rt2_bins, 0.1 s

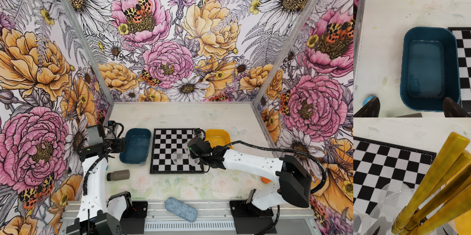R 284 -51 140, 72 12 -69, 21 -98 5, 59. L 270 360 203, 64 -1 -77, -1 -100 0, 74. Camera -126 68 879, 64 -1 -77, -1 -100 1

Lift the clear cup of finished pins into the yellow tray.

0 131 117 126 128 128 124 100 128 128 128 128 128 128 50
